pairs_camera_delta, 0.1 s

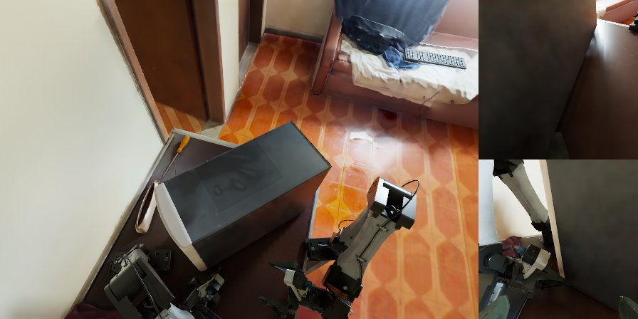R 80 337 715, -93 -26 25, 36 -73 59, 92. L -71 375 863, 54 -57 62, 76 65 -6, 0. Camera 983, 0 -52 -85

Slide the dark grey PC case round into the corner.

R: grip=+1 | L: position x=-5 y=-2 z=-2 rotation rx=+0.2 ry=-1.1 rz=+1.1
